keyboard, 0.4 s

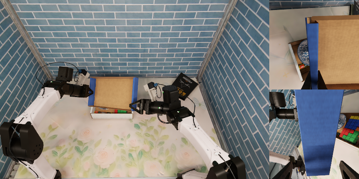R 10 630 423, -88 35 33, 48 73 49, 80. L -243 692 553, 48 74 47, 87 -35 -33, 9. Camera 895, 0 77 64, 100 0 0

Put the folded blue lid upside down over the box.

R> a13 f5 w5 L> x9
